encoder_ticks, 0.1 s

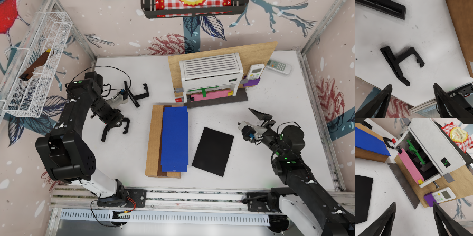R joints 4 58 13 30 -31 -54, 301 -196 151, 79 58 -22, 54 -47 70, 69. L joints 10 102 82 -72 2 48, 313 353 104, -2 -3 -100, -62 -79 4, 79. Camera 0 5 853, 39 8 -92, 3 -100 -8
2094,2709,2199,2390,1693,1437,69,2160,3207,2979,1231,2072,2595,79

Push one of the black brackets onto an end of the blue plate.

2112,2721,2184,2410,1618,1330,69,2221,3236,3035,1226,2052,2547,80
